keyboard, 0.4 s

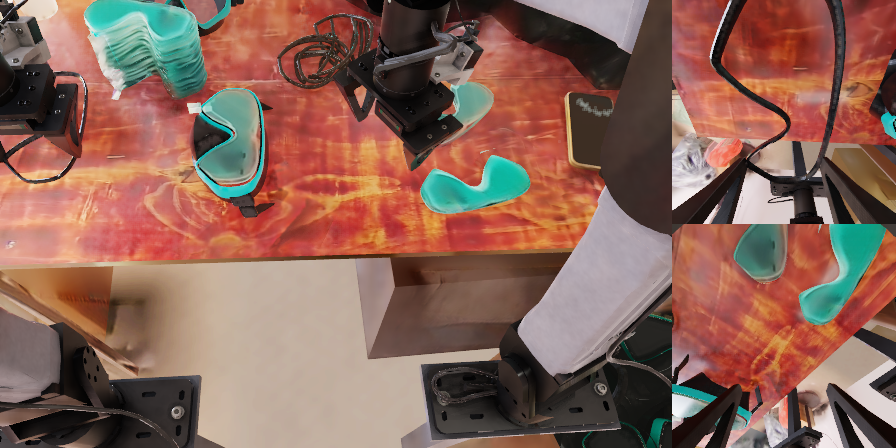R 79 441 374, 0 100 1, 62 1 -79, 92. L -319 427 333, -1 100 1, 100 1 9, 79. Camera 558, 3 87 49, 100 -3 0

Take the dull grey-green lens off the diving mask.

R> a56 s1 q16 L> s1 x5
